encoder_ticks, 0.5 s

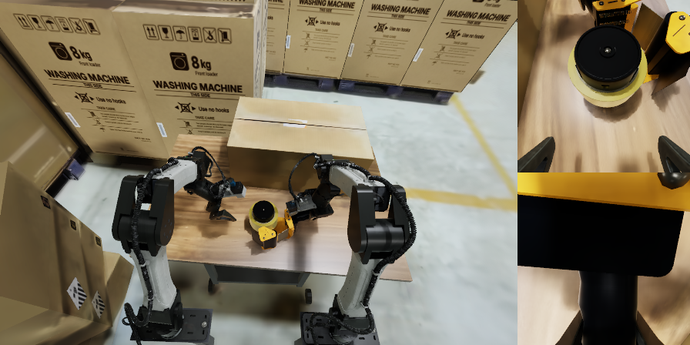R joints 3 112 77 -58 -11 -105, 338 -179 44, -6 19 -98, 95 30 0, 36. L joints -4 113 76 -54 47 93, 341 81 84, -6 -73 -69, -99 12 -3, 94. Camera -82 6 806, 62 0 -78, 3 -100 2
2083,3317,2921,1389,1918,854,36,1998,3329,2908,1438,2580,3111,94

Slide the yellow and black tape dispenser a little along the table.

2090,3333,2919,1392,1919,837,0,1991,3337,2917,1394,2615,3127,94
